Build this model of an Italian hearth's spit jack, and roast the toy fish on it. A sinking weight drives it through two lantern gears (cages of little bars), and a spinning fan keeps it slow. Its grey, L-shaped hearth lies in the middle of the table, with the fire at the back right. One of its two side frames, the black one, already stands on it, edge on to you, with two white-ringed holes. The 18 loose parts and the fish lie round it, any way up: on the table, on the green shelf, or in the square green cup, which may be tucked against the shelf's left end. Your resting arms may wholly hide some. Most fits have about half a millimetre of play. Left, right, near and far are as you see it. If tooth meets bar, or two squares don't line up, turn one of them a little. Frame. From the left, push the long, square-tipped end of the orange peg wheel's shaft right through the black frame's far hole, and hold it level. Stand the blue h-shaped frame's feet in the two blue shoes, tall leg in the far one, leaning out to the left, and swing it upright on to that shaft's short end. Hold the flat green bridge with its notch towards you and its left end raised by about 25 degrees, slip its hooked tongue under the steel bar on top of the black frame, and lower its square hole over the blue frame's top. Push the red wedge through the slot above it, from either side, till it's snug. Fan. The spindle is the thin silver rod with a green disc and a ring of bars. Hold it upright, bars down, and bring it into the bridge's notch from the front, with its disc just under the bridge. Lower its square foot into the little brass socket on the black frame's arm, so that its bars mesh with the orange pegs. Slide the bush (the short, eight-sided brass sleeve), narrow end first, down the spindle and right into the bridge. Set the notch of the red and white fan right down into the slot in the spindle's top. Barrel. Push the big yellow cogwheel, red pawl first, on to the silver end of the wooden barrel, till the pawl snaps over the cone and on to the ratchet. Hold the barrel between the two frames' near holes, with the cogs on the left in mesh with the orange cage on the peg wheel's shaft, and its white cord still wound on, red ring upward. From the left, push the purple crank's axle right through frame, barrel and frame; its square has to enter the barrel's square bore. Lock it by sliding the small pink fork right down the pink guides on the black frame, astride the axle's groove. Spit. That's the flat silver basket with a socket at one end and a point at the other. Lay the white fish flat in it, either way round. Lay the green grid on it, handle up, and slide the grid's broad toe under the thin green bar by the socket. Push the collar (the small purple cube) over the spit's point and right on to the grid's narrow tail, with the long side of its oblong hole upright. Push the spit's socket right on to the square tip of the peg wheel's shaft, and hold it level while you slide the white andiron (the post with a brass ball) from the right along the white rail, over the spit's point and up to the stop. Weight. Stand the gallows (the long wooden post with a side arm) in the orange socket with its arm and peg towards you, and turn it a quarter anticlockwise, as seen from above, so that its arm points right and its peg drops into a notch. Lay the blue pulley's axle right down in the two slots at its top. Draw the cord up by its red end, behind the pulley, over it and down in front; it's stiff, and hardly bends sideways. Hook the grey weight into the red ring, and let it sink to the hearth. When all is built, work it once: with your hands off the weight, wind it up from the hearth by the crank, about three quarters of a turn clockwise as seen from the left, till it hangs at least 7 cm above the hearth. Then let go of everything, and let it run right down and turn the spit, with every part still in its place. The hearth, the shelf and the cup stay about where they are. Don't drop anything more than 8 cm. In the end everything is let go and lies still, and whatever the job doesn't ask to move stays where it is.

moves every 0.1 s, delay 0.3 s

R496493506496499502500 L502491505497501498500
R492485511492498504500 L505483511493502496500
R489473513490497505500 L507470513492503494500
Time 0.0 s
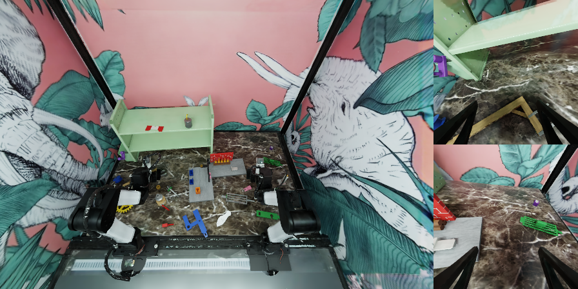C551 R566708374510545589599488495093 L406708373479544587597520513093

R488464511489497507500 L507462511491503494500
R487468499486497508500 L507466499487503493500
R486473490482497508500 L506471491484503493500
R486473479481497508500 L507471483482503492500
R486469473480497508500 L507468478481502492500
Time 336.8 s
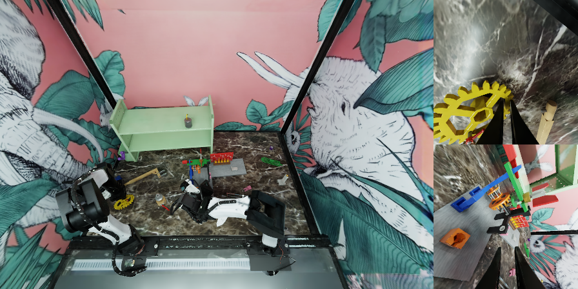C551 R491696345510539592545416531019 L378721333499600499452501588008

L500503498
L501492498
L501481498
L501470498
L501462498
L502466499
L503475498
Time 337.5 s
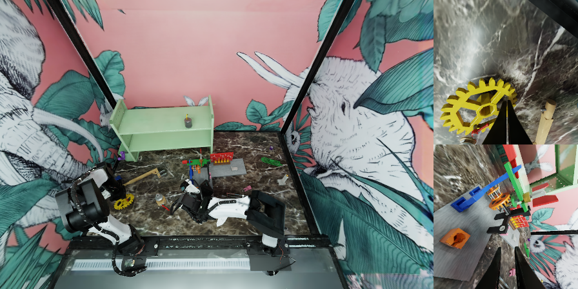C551 R491696345510539592545416531019 L378720332500600497452502588000

L500500500500500500500
L500500500
hold
L501497500
L501497500
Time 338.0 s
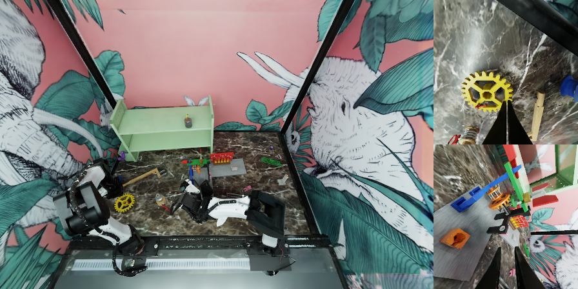C551 R491696345510539592545416531019 L377714333498600497452502588000

L502497500
L503497502502500499526
L504497504503499498526
L503497504503499498518
L503497504502499498500
L503500503502499498500
L504503503502500498500
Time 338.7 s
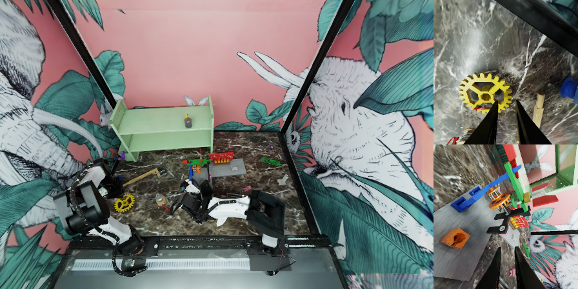C551 R491696345510539592545416531019 L376714333498600497452501588026

L503506503502499498500
L504508502502499497500
L504505503502500497500
L503502503502500498500
L503499504
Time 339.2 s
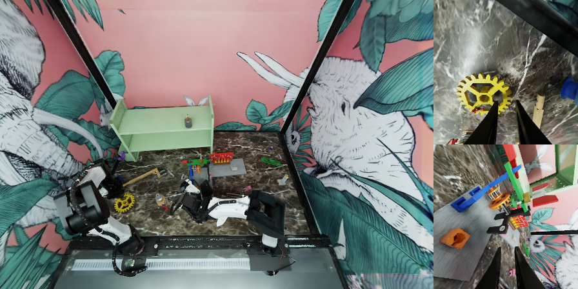C551 R491696345510539592545416531019 L376716333498600498452501588026

L504499503
L504499502
L504499502
L503499501
L502499501
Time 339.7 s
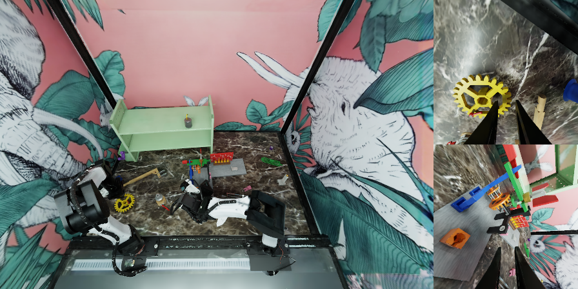C551 R491696345510539592545416531019 L376717334498600498452500588026

hold
hold
hold
hold
hold
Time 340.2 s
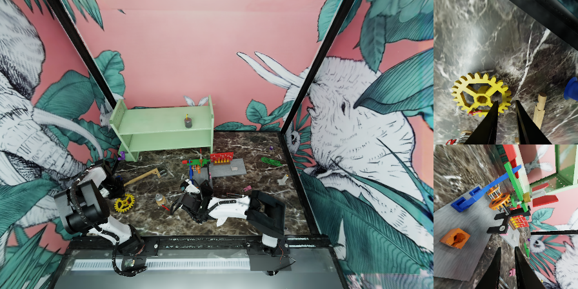C551 R491696345510539592545416531019 L377717334499600499452500588026

L500502500
L500506500
L500509500
L500511501
L499509502500499500500
L499509503
L499510503
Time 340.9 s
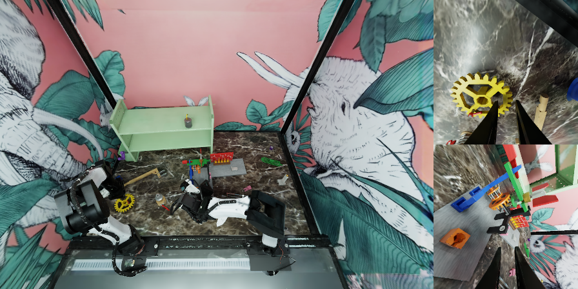C551 R491696345510539592545416531019 L377718334500600499452501588026

L499509502
L500507501
L499504502
L500503501
L500503501
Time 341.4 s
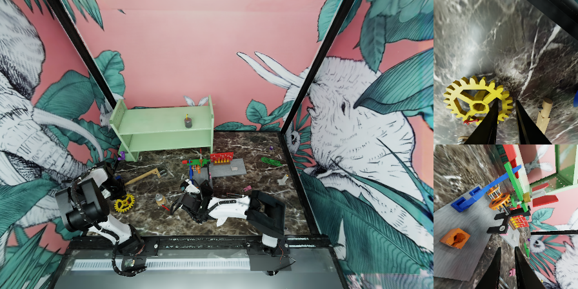C551 R491696345510539592545416531019 L377720334500600499452501588026

L500503501
L500502501
hold
hold
hold
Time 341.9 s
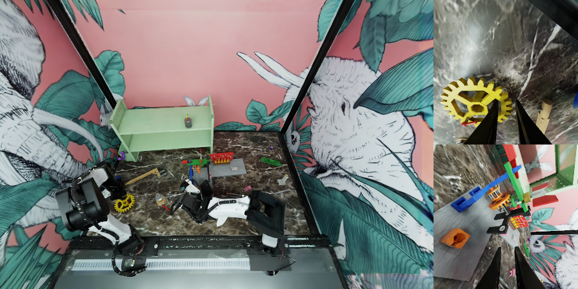C551 R491696345510539592545416531019 L377721334500600499452500588026

hold
L500500500500500499475
L500500500500500499475
L500500500500500499486
L500500500500500499486
L500500500500500499486
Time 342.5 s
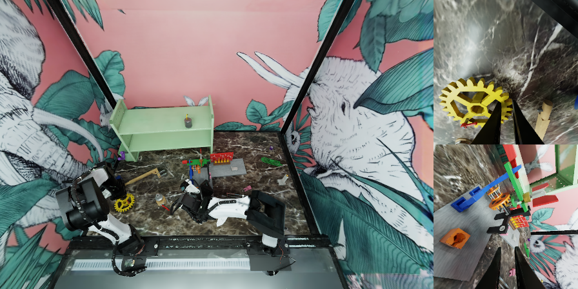C551 R491696345510539592545416531019 L377721334500600499452500587016

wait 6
L501489500
L501477500
L500467500
L499459499
L500467497
L501478495
L501488494
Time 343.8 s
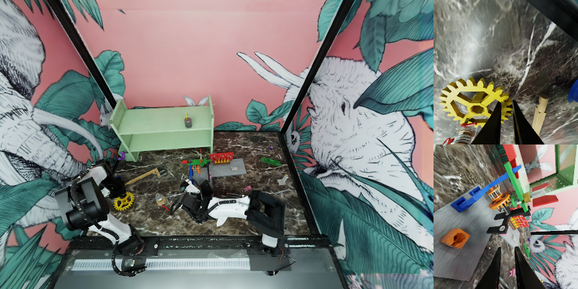C551 R491696345510539592545416531019 L378717335502600499452502587016

L500492495
L499491498
L499491499
L498492500
L497493500
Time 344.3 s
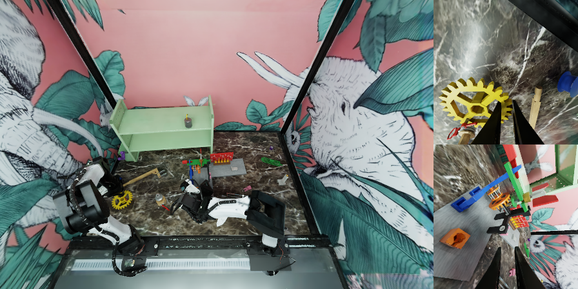C551 R491696345510539592545416531019 L378712335503600498452503587016

L497496500
L498499500
hold
hold
hold
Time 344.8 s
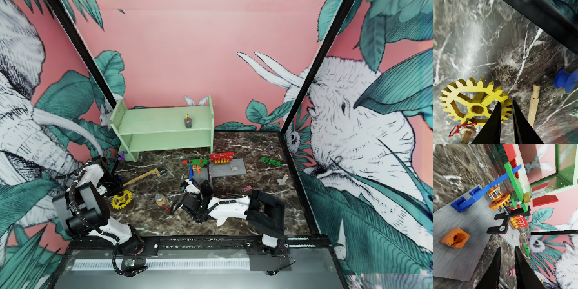C551 R491696345510539592545416531019 L378710335502600500452501587016

hold
hold
hold
R494501503496500505500 L501486506504503503490
R489501507492500509500 L503472511508506505490
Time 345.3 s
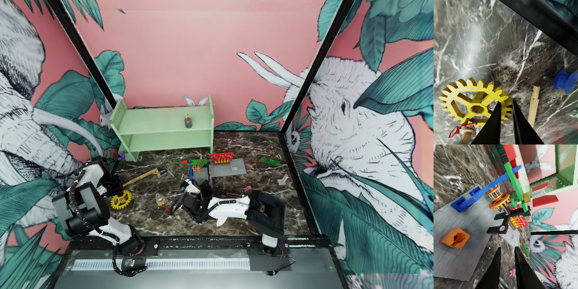C551 R491696345510539592545416531019 L378710334501600499452501587016

R485501508490500512500 L503465512510507505490
R481497509487500515500 L506462515513510506490
R479497508484500517500 L509466515514512507490
R478494507481499518505 L513468517515514507490
R478492505479499518505 L513467520517515508490
R481490503478499518505 L513468522519516509490
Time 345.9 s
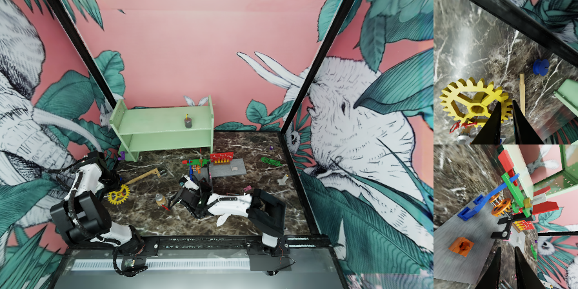C551 R487694347505547588554425537019 L378699338494599511458487590016

R482488500478500518500 L513469524520516509490
R483487497477500518500 L515470525520517509490
R484485496477500518500 L516473524520518509490
R486485494476500518500 L518474524520518509490
R487485493476500518500 L519473524520518509490
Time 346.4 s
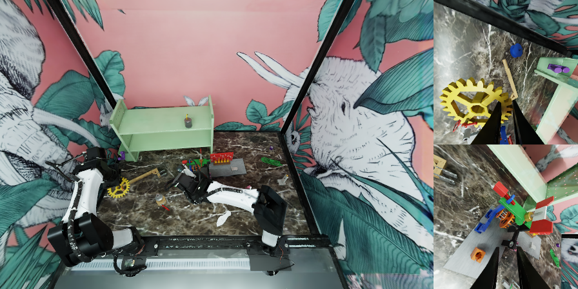C551 R480687351493564577570448549025 L383685343486593533477465591016

R488485492476500517505 L520471524521519509490
R487484490476500517505 L520470524522519510490
R487485490475500517505 L522470523522519510490
R487486489475500517500 L523469523523519510490
R488487488475501517500 L524467523523520511490
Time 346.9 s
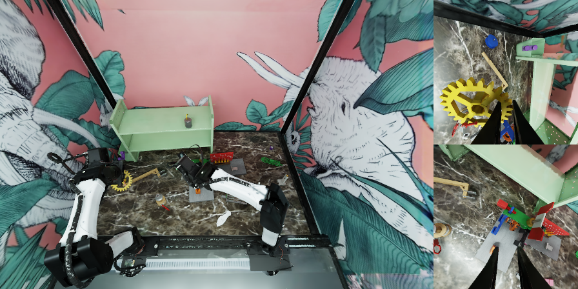C551 R475678352478577560580478556029 L390675348485583554500445584016

R488486487475500517500 L524467523524520511490
R487485488475500518500 L526467522524520511490
R486484489475500518500 L527466521525520511490
R486483489475500518505 L529466519525520511490
R485483488474500518505 L530465518526520512490
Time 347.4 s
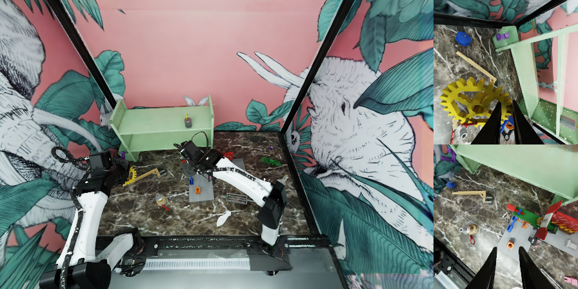C551 R472669350461583539583513554032 L400666351491566574526430566016

R486482488474499518505 L531465516526520512490
R486482489474499519500 L532465515526520512490
R487482490475499519500 L533465513527520511490
R486481490475498519500 L534465511527520511490
R485479491475497519500 L536466508528521511490
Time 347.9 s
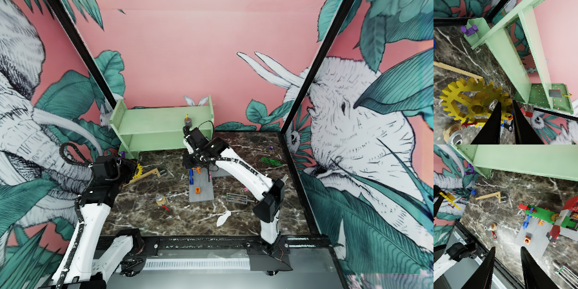C551 R469662350447582522580539545038 L410660353501552586545423545016

R486477492475497520500 L537466507528521511490
R487477493475497520506 L538468504529521511490
R489476492474496520506 L538468502529521511490
R488474493475496520505 L538469498530520511490
R489474493475495520500 L539468496530520510490
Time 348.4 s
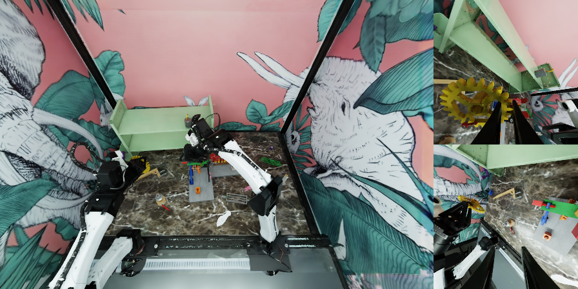C551 R466655350432573504571564528040 L422656354517535592562423517016

R490474492475494520500 L539468492531520510490
R491472492474494521500 L538468489532520509490
R483475488475493520500 L537468485533519508490
R474476485477492520500 L536467481533519507490
R476482487484492516500 L533465478533518506490
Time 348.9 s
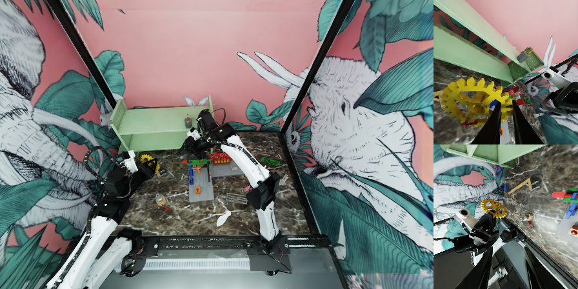C551 R464648351419558487557582507046 L436655352536519591571431486016

R483488489489493512500 L527463478532515504490
R489493492494493508500 L522465479529513503490
R493495494496494507500 L518466480526511502490
R495495495498494506500 L514468482524509501490
R495495495498495506500 L511471484521508500490
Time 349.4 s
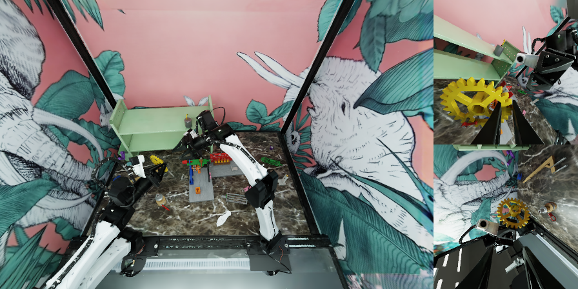C551 R459643349413542476545589491046 L447652345554502584571444457016

R496497495498495505500 L509474486519507499490
R497498496499497503500 L508476486518506499490
R498500497 L509476486517506499490
R499502499 L509478486517506499490
R500502499 L507478488516505499490
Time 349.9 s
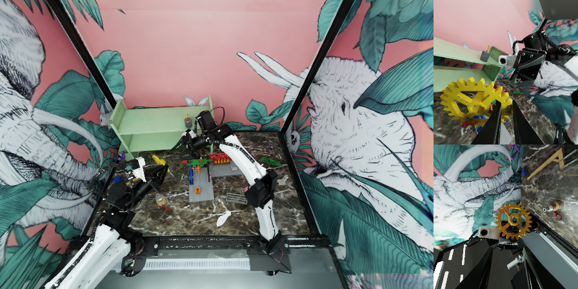C551 R458641348412537472541591490046 L451647341560491580568454444016

R500503500 L505480490514504498490
R501502500 L504480491513503498490
L504481492512503498490
L503482493511503498490
L502483494511502498490
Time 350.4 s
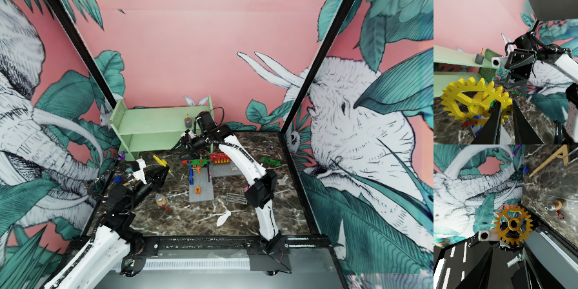C551 R458641348412536470540591490046 L453646338563487577567458439016

L502483494510502498490
L502484495510502498490
L501485495509502498490
L501487496507502498490
L500490498505501498490
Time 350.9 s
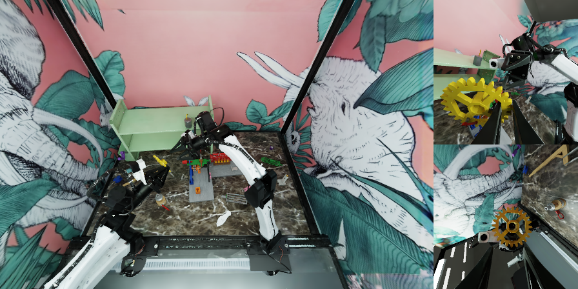C551 R458641348412536470541591490046 L453644338563485576566460437016

L500494500
L499498501
hold
L499502501
L500502501
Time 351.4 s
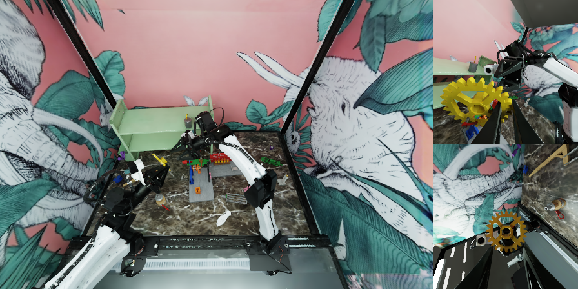C551 R458641348412536470541591490046 L454641336565478573564464432016

L500502501
L500502501
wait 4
R492500496501500499500
R485501492503501498500
R484501492503501499500
R483502495
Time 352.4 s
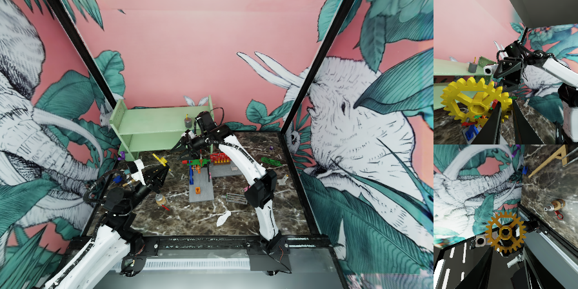C551 R458642348412537471541591490046 L454640336565477573564464432016

R486501500502503501500
R487498501502503501500
R490495501502502502500
R490493500502501503500
R490494501502501503500
